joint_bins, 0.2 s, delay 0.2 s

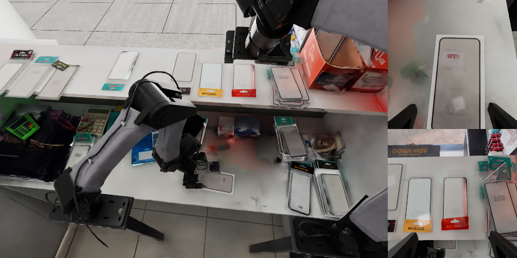R joints 41 99 96 -57 24 35, 362 -79 481, 61 1 -79, 0 -100 -1, 91. L joints -45 153 45 47 23 40, 200 22 40, 3 -59 -81, -100 2 -5, 91. Camera -71 0 804, 53 10 -84, 12 -99 -5

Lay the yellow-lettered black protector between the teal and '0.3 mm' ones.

128 128 128 128 128 128 254 128 127 128 127 128 128 255
